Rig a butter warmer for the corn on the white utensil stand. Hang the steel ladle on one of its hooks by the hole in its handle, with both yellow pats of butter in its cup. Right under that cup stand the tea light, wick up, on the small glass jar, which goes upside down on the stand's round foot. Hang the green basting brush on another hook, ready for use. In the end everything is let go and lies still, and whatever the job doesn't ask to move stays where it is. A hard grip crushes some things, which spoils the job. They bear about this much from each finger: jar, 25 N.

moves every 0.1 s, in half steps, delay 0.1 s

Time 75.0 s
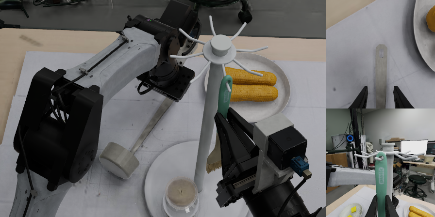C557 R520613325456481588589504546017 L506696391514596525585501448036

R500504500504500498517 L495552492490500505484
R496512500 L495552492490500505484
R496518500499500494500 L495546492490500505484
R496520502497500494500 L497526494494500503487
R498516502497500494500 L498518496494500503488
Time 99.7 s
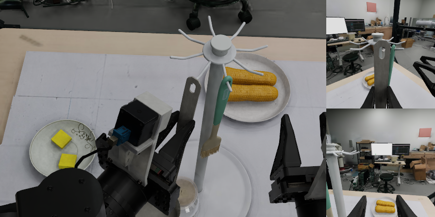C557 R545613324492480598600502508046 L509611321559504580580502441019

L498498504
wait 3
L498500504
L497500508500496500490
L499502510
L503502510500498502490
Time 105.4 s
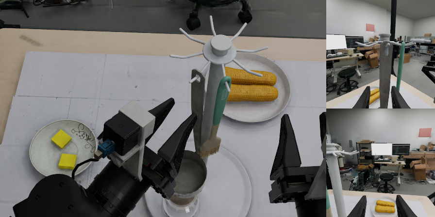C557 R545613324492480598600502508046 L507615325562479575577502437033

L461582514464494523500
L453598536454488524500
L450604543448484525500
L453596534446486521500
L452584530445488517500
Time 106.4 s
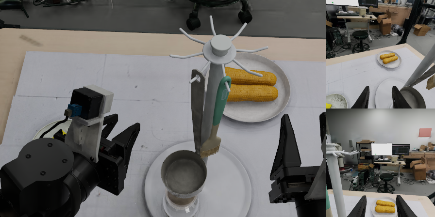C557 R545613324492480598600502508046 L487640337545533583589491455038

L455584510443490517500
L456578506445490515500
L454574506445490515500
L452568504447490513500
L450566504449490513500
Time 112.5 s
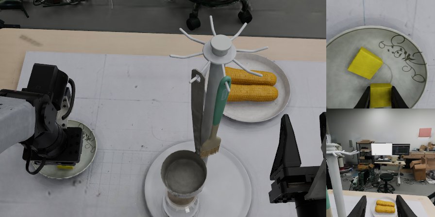C557 R545613324492480598600502508046 L454699351507598518600495493031

L535412469511512493500
L551396469527516492500
L568398472539522488500
L569414464541522488500
L567424466541522486500
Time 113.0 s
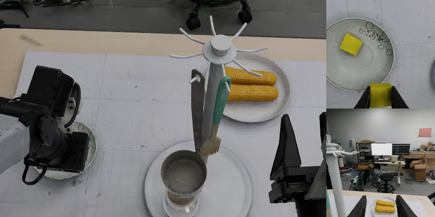C557 R545613324492480598600502508046 L463685341513595527598492481031

L566424474543520484500
L567416482547520484500
L567412484549520484500
L565410484551518483500
L563408484551516483500
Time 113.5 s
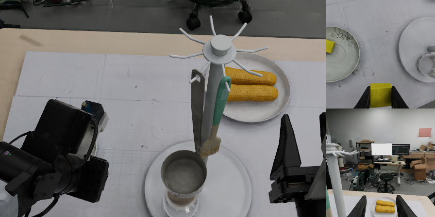C557 R545613324492480598600502508046 L476675331528586543591490461031

L561406485551516481500
L559404485551516481500
L557408485550514479500
L559408483550514477500
L559416489548512476500
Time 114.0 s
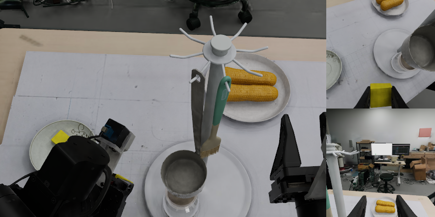C557 R545613324492480598600502508046 L488665322544571556582495443031

L556422495544510476500
L549428504540506476500
L533434511532500479500
L531438513528498479500
L531440513526498480500
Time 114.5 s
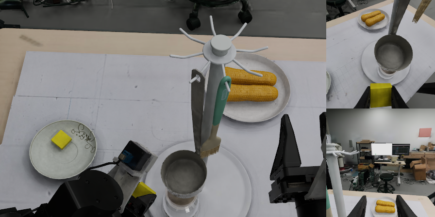C557 R545613324492480598600502508046 L496661319552560561576500435031

L533446509524502480500
L529450509522502482500
L527450510522500482500
L529448509522502482500
L529450507523502484500
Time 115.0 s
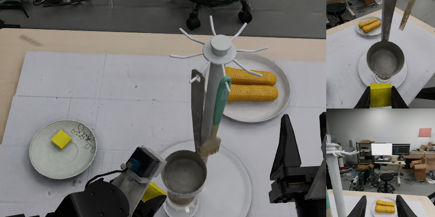C557 R545613324492480598600502508046 L500661318556554563574501433031

L527450508521502484500
L521450508519500484500
L515450511517498484500
L511450511515498485500
L509452511513498487500
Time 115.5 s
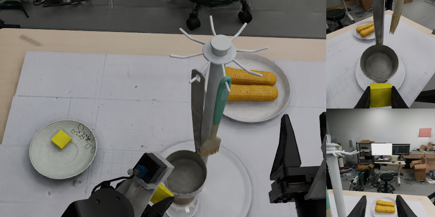C557 R545613324492480598600502508046 L502660318558551564573503432031

L509454509513498487500
L509454509513498487500
L509458507511498489500
L507466505507498491500
L504472504505500493500
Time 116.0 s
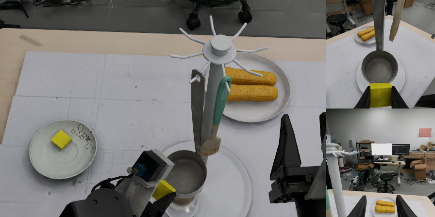C557 R545613324492480598600502508046 L503657318559546566573503432031

L502478504503500494500
L502482502
L502492502
hold
hold
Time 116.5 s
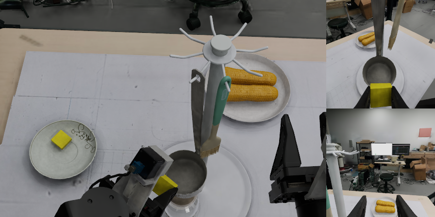C557 R545613324492480598600502508046 L504654319560543567574502432031

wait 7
L521494514500504496500
L541488530499506492500
L549484550501502492500
L547486558504500496500
L532502541
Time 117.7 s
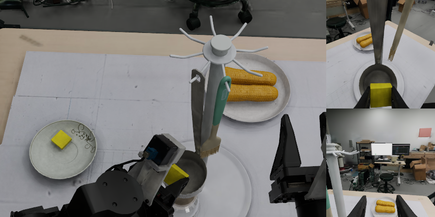C557 R545613324492480598600502508046 L510656325560545566573501432031

L520504524508502495500
L509512511506502495500
L503526506502502500500
L496536502
L492536501497500506500
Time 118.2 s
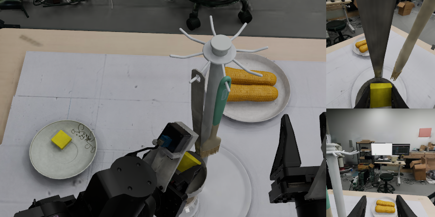C557 R545613324492480598600502508046 L513656329562541567573501432031

L492530501497500506514
L492524501499500506510
L492524501499498506505
L492522499
L492522499
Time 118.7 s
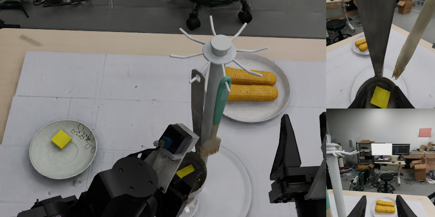C557 R545613324492480598600502508046 L513657329561542567573501432041

L492520499
L492520499
L476494482
L461468465
L441458469494488499500
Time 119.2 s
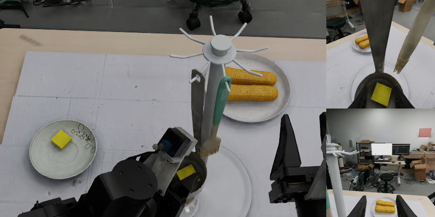C557 R545613324492480598600502508046 L510657327561543567573502432041

L430466480488480499500
L426496505480468500500
L424512521474460500500
L423520533472454498500
L425516539472450497500
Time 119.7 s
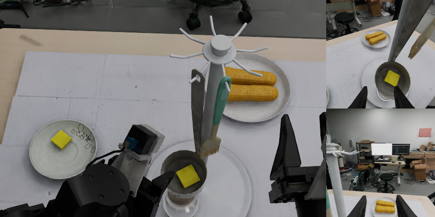C557 R545613324492480598600502508046 L498655327550549572583496445041

L431514540473450494500
L435518540473450494500
L437524540473450494500
L437524540475450492500
L439522540475450492500
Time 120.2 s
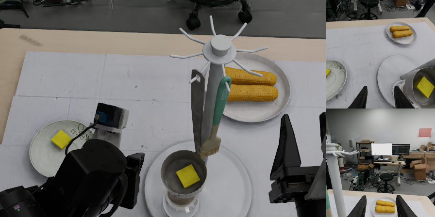C557 R545613324492480598600502508046 L486661336528560575596488474041

L441522537477448492500
L443522537477448494500
L443524535477448494500
L441526533477448494505
L441526531479448494505
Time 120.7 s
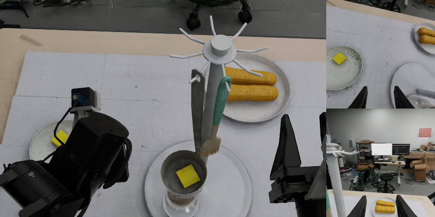C557 R545613324492480598600502508046 L476668344507571570598483507043

L440526529479448494500
L440526529478448496500
L440524529478448496500
L442526527478448496500
L442526523478448496500
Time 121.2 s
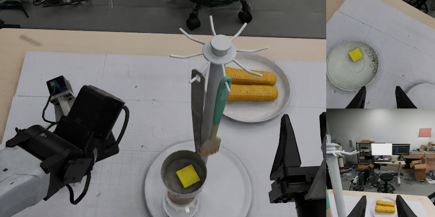C557 R545613324492480598600502508046 L466675351489580559591484539046

L444528521478450496500
L445526519478452498500
L451524514480456498500
L459520508482462498500
L472512498486474499500
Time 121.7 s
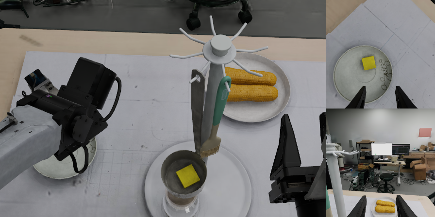C557 R545613324492480598600502508046 L458681358477586545576487564046

L475508494486478499500
L479508494488482499500
L478508496488482499500
L478510496486482499500
L480508496486482499500
